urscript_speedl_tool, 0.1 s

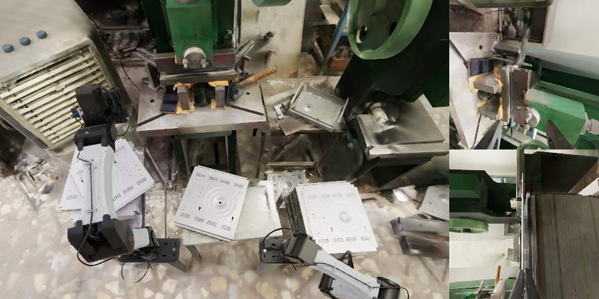R 540 1156 152, 54 4 84, 0 100 -5, 2. L -343 605 552, -9 40 91, -9 -92 39, 47. Camera 966, 0 86 51, 100 0 0

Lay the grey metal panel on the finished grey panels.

speedl(in_tool([-0.006, 0.011, -0.005, -0.03, -0.01, 0.06]), a=5) # right
rq_move(255) # right
speedl(in_tool([0.000, 0.000, 0.000, 0.00, 0.00, 0.00]), a=5) # left
rq_move(127) # left
